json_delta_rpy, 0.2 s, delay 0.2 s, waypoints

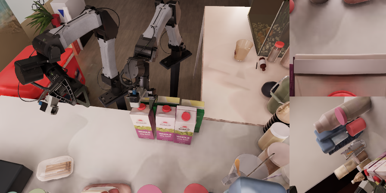R 221 -435 318, 92 12 -37, -39 40 -83, 92. L 282 -244 163, 46 -43 -78, -75 -66 -9, 68. Camera 667 -466 781, -54 34 -77, 61 79 -8

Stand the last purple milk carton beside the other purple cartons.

{"right": {"position": {"x": -0.2, "y": -0.2, "z": -0.8}, "rotation": {"roll": 0.4, "pitch": -0.1, "yaw": 0.2}}, "left": {"position": {"x": 2.0, "y": 5.2, "z": 0.3}, "rotation": {"roll": 0.8, "pitch": -0.4, "yaw": -0.3}, "grip": 0.29}}
